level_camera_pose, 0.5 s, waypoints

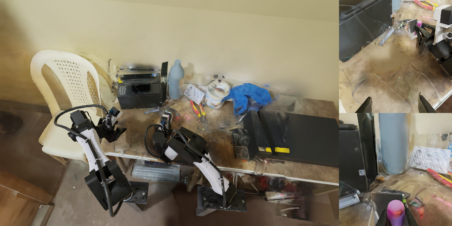R 10 920 540, 25 2 97, 97 -3 -25, 18. L -214 797 424, 53 62 57, 74 -2 -67, 52. Camera 970, 2 85 53, 100 -2 0
R502730385525502597597497475018 L447699356553562557574498433052

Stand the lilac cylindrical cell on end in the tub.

R500729386523502597597500477014
